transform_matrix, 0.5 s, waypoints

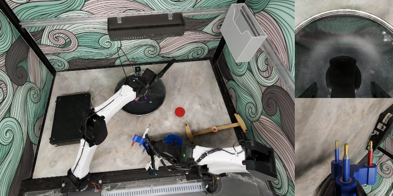R 135 -30 100, 50 61 -62, 1 71 70, 24. L 448 -17 145, 60 4 -80, 7 -100 0, 71. Camera -116 -31 968, 52 -2 -86, -9 -100 -3
right matrix: -0.867 0.007 0.498 0.135 0.354 0.711 0.608 -0.030 -0.349 0.703 -0.619 0.100; gripper: 0.024
left matrix: 0.795 0.070 0.603 0.448 0.054 -0.998 0.045 -0.017 0.605 -0.003 -0.797 0.145; gripper: 0.071

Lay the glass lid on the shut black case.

right matrix: -0.867 0.006 0.498 0.135 0.354 0.711 0.607 -0.030 -0.350 0.703 -0.619 0.100; gripper: 0.000
left matrix: 0.806 0.058 0.589 0.453 0.046 -0.998 0.035 -0.017 0.590 -0.001 -0.807 0.137; gripper: 0.070
